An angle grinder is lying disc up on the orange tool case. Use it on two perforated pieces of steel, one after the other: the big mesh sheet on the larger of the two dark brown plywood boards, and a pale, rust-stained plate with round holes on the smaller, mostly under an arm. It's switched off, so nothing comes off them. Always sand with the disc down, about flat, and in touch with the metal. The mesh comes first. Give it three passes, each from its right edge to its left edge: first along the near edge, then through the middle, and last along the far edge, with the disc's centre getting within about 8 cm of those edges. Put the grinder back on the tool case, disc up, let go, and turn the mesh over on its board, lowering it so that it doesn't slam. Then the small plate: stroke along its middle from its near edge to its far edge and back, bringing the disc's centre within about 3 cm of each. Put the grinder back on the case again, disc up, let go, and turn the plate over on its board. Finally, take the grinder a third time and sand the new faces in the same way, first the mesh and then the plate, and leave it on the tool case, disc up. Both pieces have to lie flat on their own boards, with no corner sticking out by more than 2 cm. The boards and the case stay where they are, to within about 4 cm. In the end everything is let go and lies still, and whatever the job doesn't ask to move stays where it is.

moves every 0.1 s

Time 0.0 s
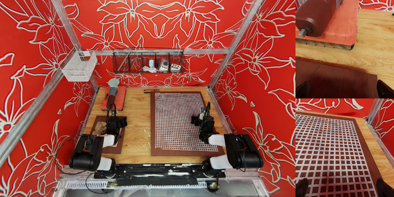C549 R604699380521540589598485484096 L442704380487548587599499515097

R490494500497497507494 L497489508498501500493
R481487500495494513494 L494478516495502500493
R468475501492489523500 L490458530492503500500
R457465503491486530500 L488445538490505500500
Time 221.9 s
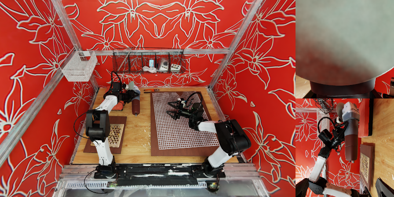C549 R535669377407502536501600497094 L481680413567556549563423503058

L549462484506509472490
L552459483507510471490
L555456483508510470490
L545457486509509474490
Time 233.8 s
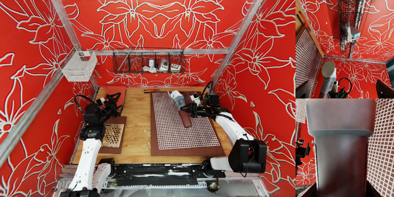C549 R558664368412536532543589517055 L463636370551511586500401513094

R520499474495495501490 L475491480491491505500
R516497478495495504490 L481492481493494504500
R516497477494496504490 L482490481493494504500
R515498475493496504490 L481493481492494504500
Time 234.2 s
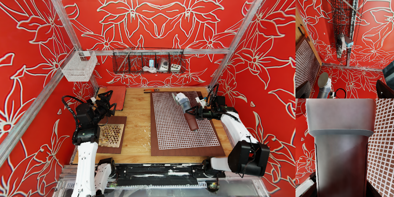C549 R568666364418545535554582519055 L453627367539510591500401511094

R517498472492497505490 L478488479493493504500
R511496475491497508490 L485491480493495504500
R513497472491498507490 L488491479494496503500
R515498469491499506490 L487491480493496503500
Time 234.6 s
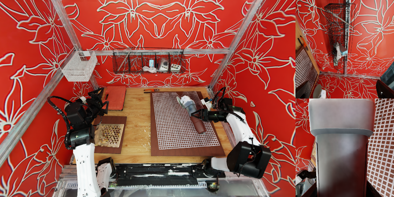C549 R577668360426555538565573521055 L445618363528509596501400509094

R515497468490500508490 L486491481493496503500
R516498466489501507490 L494498485493499503500
R515499464489500507490 L505509489492503502500
R509499465489500509490 L509520493490505500500
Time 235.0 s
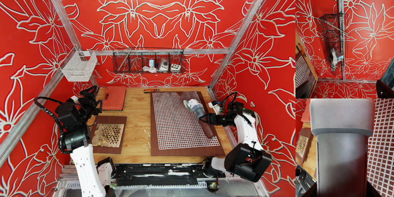C549 R590670353438566542577559522055 L440612360522507597503400507094

R508500462489500510490 L509519494491505500500
R506501460489501510490 L508517494492505500500
R501500462489501513490 L508517494492504500500
R501501461489501512490 L506515495493503500500
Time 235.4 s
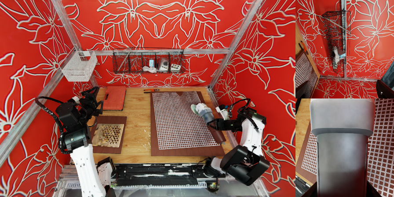C549 R602671346452575546588543522055 L441613360524510596504400509094

R500502460490501513490 L505513495494502499500
R495503462491501515490 L503509496495501499500
R494505461491501514490 L502506497496501499500
R492507461492501514490 L501503498
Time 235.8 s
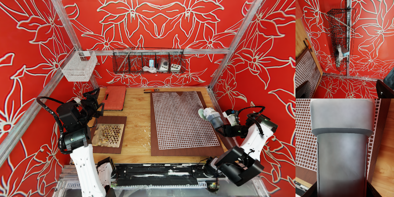C549 R614672337469581549595523523055 L442616359526514595504401514094

R486509463492501518490
R485513462491501518490
R483517461491500519490
R480519463492500521490
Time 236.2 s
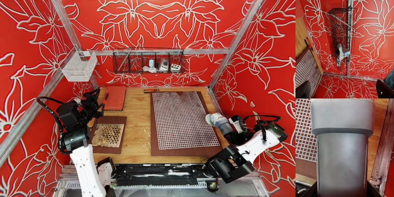C549 R624674327486587548597503522055 L442616358527515595503401515094

R479520462493500520490
R478520464494499521490
R476519467496499521490
R470517478498499525490
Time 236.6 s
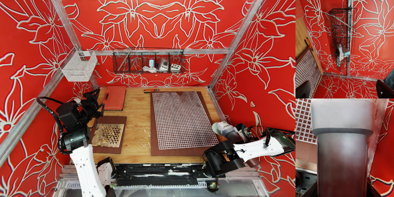C549 R632676315501591542596488524055 L442616358526515595503401515094

R467517484500500527490
R464517490502500529490
R464517492503502530490
R464517494503503531490
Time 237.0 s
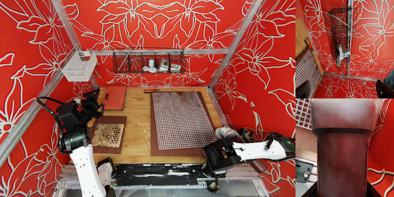C549 R636677309508592538594480529055 L442616358526515595503401515094

R462517497504504532490
R460518500505505533490
R460518502506505534490
R459519503506505534490
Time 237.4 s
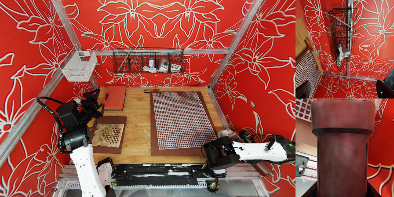C549 R639677306512592536592476532055 L442616358526515595503401515094

R460519503506506534490
R459519504507506534490
R458519506507507535490
R456519508508507536490
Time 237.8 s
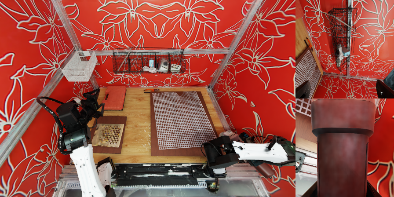C549 R640677304514593535591473533055 L442616358526515595503401514094

R455519510508507537490
R454518511509508538490
R454518511509508538490
R454518511509508538490
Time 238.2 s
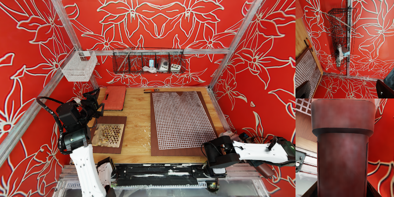C549 R640679303512593535591476533055 L442616358526515595504401514094

R455516511508508536490
R457510511508507532490
R461503511508505527490
R463498511507503522490
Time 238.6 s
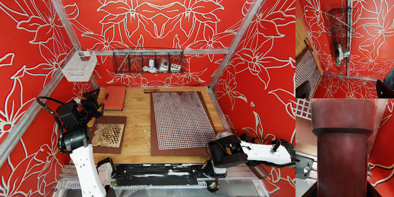C549 R638683304503593537595486528055 L442616358526515595504401514094

R464497509506501520490
R466496507504500517490
R468497505503499516490
R471497503501499514490
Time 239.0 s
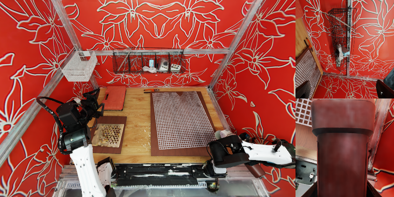C549 R635682306497591541596492525055 L442616358526515595503401514094

R475498502501499512490
R479498501500499510490
R482498501500499508490
R485498501500499507490
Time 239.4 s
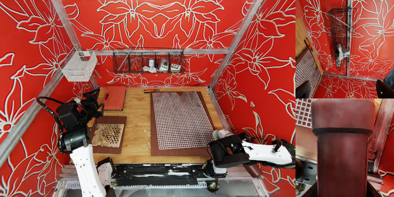C549 R632682306492591541597497525055 L442616358526515595503401514094

R488499500500499505490
R492499500500500504490
R495499500
R497499500
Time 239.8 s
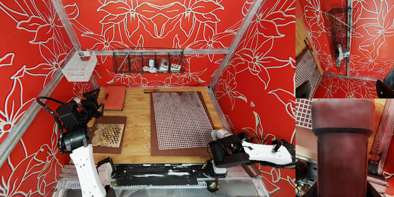C549 R630682306489590541597500525055 L442616358526515595503401514094

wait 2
R501512501502501500490
R503525503504502499490
R502537505505503499490
R504541505506503498490
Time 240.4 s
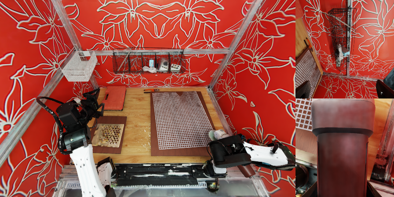C549 R627689307485588544597504524055 L442616358526515595503401514094

R509535501503503495490
R513529499501502493490
R514521496498501492490
R513516492495500493490
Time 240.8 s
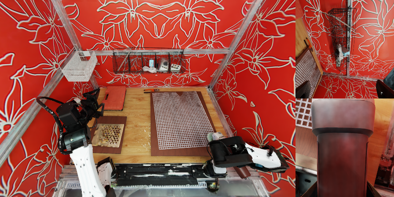C549 R628698307488589545597501523055 L442616358526515595503401514094

R503511495494494495490
R493508498493487497490
R486508501492481498490
R481507503491476498490
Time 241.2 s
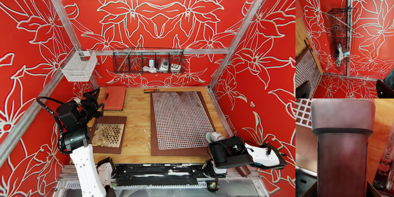C549 R628698309487589544595499530055 L442616358526515595503401514094

R479507503490475498490
R478506502490474497490
R477506502490475497490
R477506502490475496490
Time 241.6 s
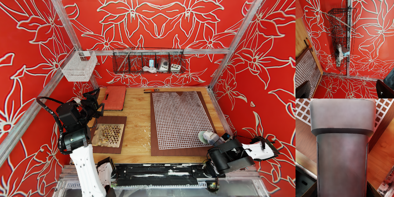C549 R621698315478590537582497557055 L442616358526515595503401514094

R477507504490475496490
R477509504491476496490
R475511505492477496490
R475512506493478496490
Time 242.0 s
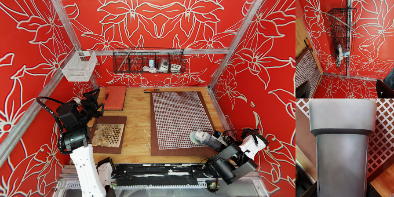C549 R614698320470591529566497575055 L442616358526515595503401514094

R472513509495478497490
R472513511497479497490
R471514514500482496490
R471513517502484496490
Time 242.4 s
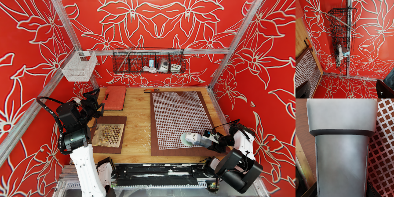C549 R600700325462591518541499591055 L442616358526515595503401514094

R478512516503489496490
R477509518504492496490
R475507522506495496490
R476505524508495495490
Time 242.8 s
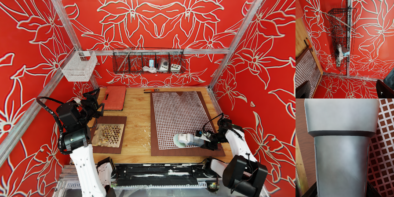C549 R590701328459590513528499596055 L442616358526515595503401514094

R474504525509498496490
R473503529510500496490
R473499532512500496490
R471498534513502497490
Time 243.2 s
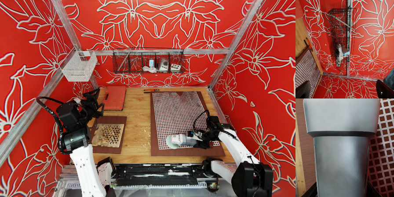C549 R578701329457590509518499598055 L442616358526515595503401514094

R470496537515505497490
R469494541518506498490
R466492544520508499490
R463491545521509500490
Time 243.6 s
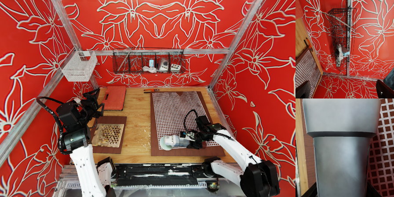C549 R565701328458590505515501599055 L442616358526515595503401514094

R467490547522510501490
R479491548522510501490
R490491550522510501490
R490470554525508505490
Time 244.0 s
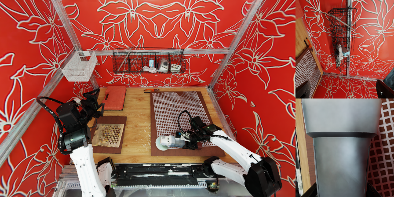C549 R560702327457590504517503599055 L442616358526515595503401514094

R486448558528507508490
R486448558528506508490
R485451558529504508490
R498453561530508507490
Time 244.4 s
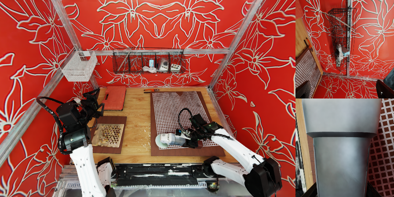C549 R559697328457590506520503598055 L442616358526515595503401514094

R512453561528513505490
R511455559528511505490
R512451560530510504490
R518456562531510503490
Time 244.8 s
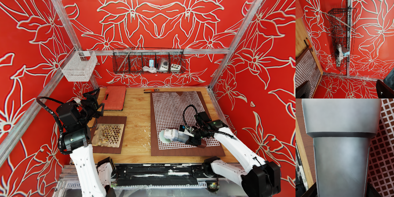C549 R565693331459591509532505595055 L442616358526515595503401514094

R528461563530513502490
R522466560529511501490
R521467558530509500490
R525467558530509499490
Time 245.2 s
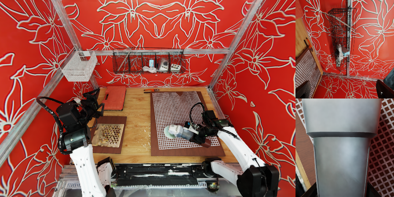C549 R573692335460591515544505590055 L442616358526515595503401514094

R536468561529513498490
R530468561529511497490
R527468560529508495490
R532469560528509494490
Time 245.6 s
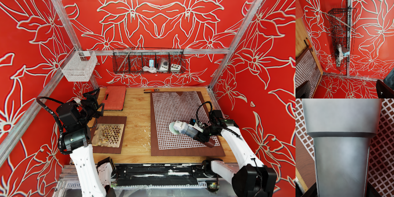C549 R580691338462590521556504583055 L442616358526515595503401514094

R542471562528513494490
R538471560527511493490
R535470560528509492490
R540469562528509491490
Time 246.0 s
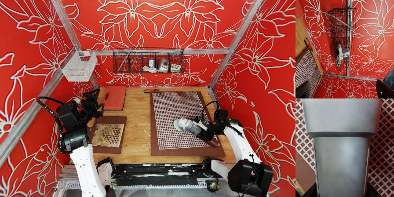C549 R588692340465590525566505575055 L442616358526515595503401514094

R535470558528507491490
R546469561528511489490
R537469558528507488490
R539469557527508488490
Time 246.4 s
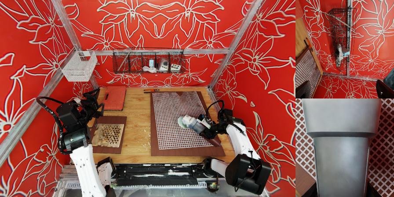C549 R593692343467590528572505569055 L442616358526515595503401514094

R547468560527511487490
R544469557527510487490
R538469556527507487490
R545467558528509486490
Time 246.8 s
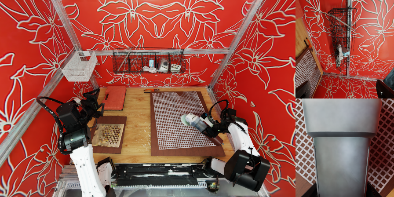C549 R599692346469590532578504563055 L442616358526515595503401514094

R541468554526508486490
R538468553526507486490
R540467554526507485490
R551465557526511484490
